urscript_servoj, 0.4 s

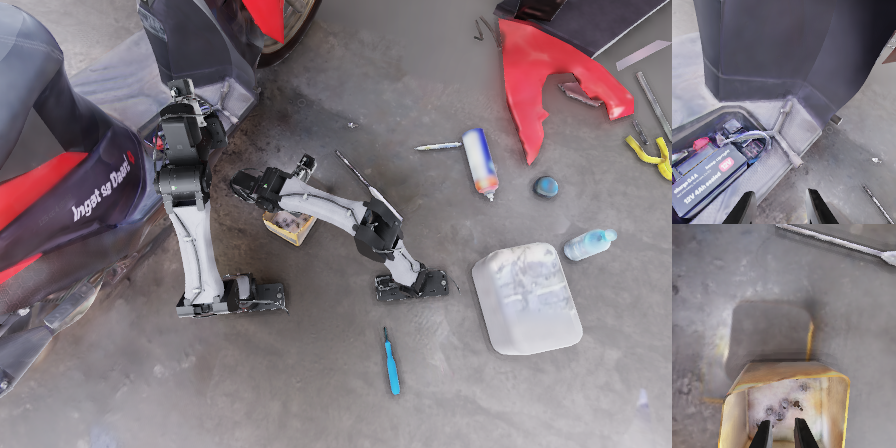R joints 61 114 107 -83 27 98, 244 67 158, 38 -23 -89, -59 -81 -4, 15. L joints 0 77 111 -67 1 -8, 336 235 428, 83 1 -56, 9 -99 12, 32. Camera -164 -5 1298, 27 -2 -96, -8 -100 0
servoj([1.0727, 1.9974, 1.8608, -1.4458, 0.4757, 1.7186]) # right
rq_move(212) # right
servoj([0.0073, 1.3360, 1.9368, -1.1766, 0.0092, -0.1445]) # left
rq_move(166) # left

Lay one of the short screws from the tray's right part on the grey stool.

servoj([1.1505, 2.0686, 1.8949, -1.4751, 0.5425, 1.8797]) # right
rq_move(213) # right
servoj([0.0071, 1.3407, 1.9366, -1.1822, 0.0064, -0.1476]) # left
